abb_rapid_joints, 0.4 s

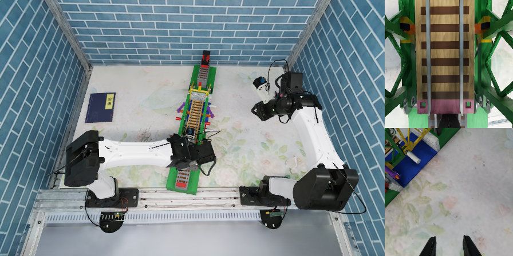R joints -3 69 63 -53 -18 -28, 301 -266 211, 50 29 -82, 50 -87 -1, 30. L joints -77 93 66 -53 -21 -64, 130 12 109, 39 -7 -92, -19 -98 -1, 0. Camera -171 13 890, 49 -3 -87, -1 -100 2
T_ROB_R: MoveAbsJ [-3.1,69.1,63.4,-53.1,-18.3,-27.7], vmax, fine, tool0;
T_ROB_R: g_MoveTo 30.1;
T_ROB_L: MoveAbsJ [-76.5,93.0,65.8,-53.4,-20.8,-63.9], vmax, fine, tool0;
T_ROB_L: g_MoveTo 0.0;

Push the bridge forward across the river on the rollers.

T_ROB_R: g_MoveTo 30.6;
T_ROB_L: MoveAbsJ [-74.4,93.9,66.8,-52.5,-20.4,-61.1], vmax, fine, tool0;
